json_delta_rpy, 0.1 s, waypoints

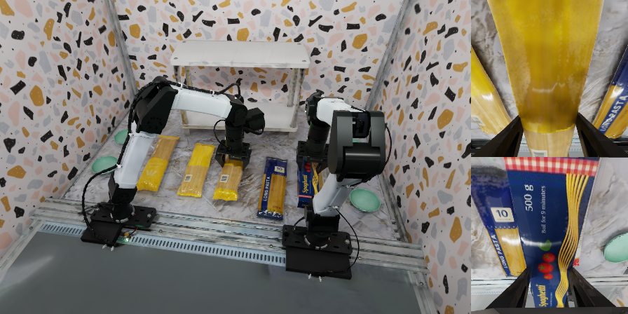R 212 -278 108, 1 0 -100, -4 -100 0, 56. L 234 -18 62, -1 2 -100, -4 -100 -2, 71. Camera -476 -133 770, 73 11 -68, 15 -99 0

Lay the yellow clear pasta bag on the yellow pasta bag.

{"right": {"rotation": {"roll": -0.1, "pitch": 0.0, "yaw": -0.2}, "grip": 0.15}, "left": {"position": {"x": 1.8, "y": -2.5, "z": 11.2}, "rotation": {"roll": -1.3, "pitch": -0.8, "yaw": 0.2}, "grip": 0.32}}
